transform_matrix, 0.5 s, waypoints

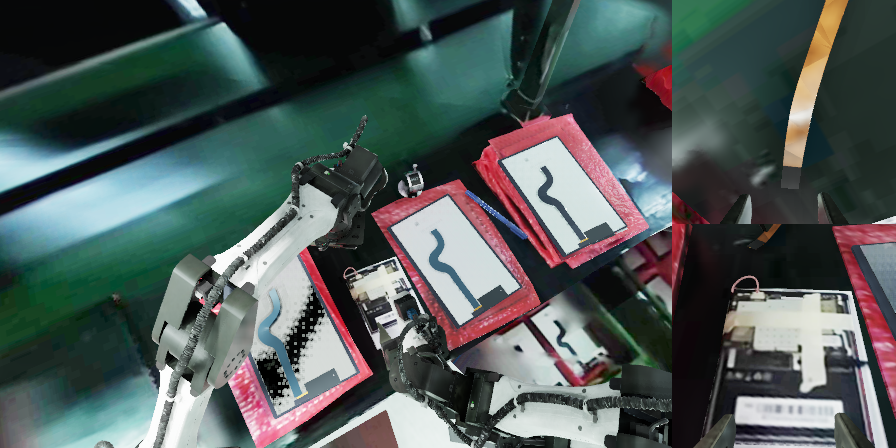R 214 -67 21, 77 28 -58, 34 -94 0, 57. L 381 29 36, 15 -1 -99, -17 -99 -1, 37. Camera 56 44 818, 41 -2 -91, -7 -100 -1
right matrix: 0.545 0.335 0.768 0.214 0.191 -0.942 0.275 -0.067 0.816 -0.004 -0.578 0.021; gripper: 0.057
left matrix: 0.975 -0.167 0.148 0.381 -0.167 -0.986 -0.011 0.029 0.148 -0.014 -0.989 0.036; gripper: 0.037

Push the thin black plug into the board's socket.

right gripper: 0.056
left matrix: 0.952 -0.225 0.209 0.388 -0.219 -0.974 -0.055 0.024 0.216 0.007 -0.976 0.046; gripper: 0.038
